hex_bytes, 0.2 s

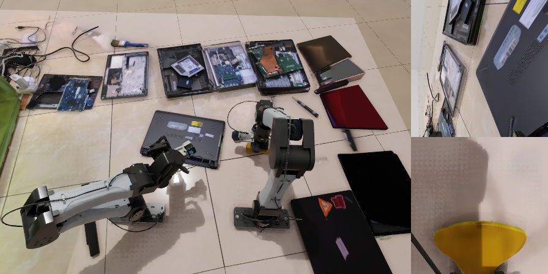R 220 868 445, 1 100 -1, 19 1 98, 27. L -149 737 397, -4 41 91, 30 88 -38, 52. Camera 882, 0 87 50, 100 0 0

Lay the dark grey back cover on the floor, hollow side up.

94A7ED75B8247F97CBFFF8008008008008008006FF
